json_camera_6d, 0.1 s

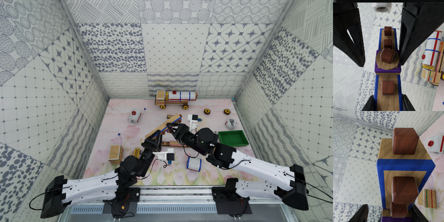R 19 79 639, -78 -43 46, 21 51 83, 50. L -35 111 644, 43 -81 40, 21 52 83, 31. Camera 894, 0 -63 -78
{"right": {"position": [0.019, 0.079, 0.639], "rotation": [0.590, -0.748, 0.304, 0.213, 0.507, 0.835], "gripper": 0.050}, "left": {"position": [-0.035, 0.111, 0.644], "rotation": [0.876, 0.273, -0.399, 0.214, 0.520, 0.827], "gripper": 0.031}}

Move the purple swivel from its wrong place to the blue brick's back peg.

{"right": {"position": [0.019, 0.079, 0.639], "rotation": [0.590, -0.748, 0.304, 0.215, 0.509, 0.834], "gripper": 0.045}, "left": {"position": [-0.033, 0.112, 0.645], "rotation": [0.873, 0.279, -0.401, 0.213, 0.521, 0.827], "gripper": 0.000}}
